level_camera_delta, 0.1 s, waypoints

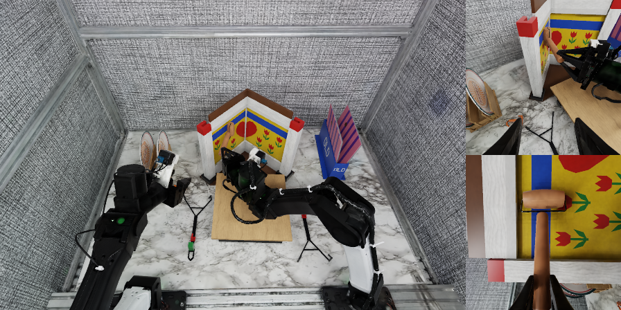R -32 659 575, -45 -1 90, 0 100 2, 18. L -158 607 433, 43 42 80, 88 1 -48, 56. Camera 873, 0 76 65, 100 0 0

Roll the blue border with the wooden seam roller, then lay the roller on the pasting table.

R507501520501498498486 L500500500499501500499
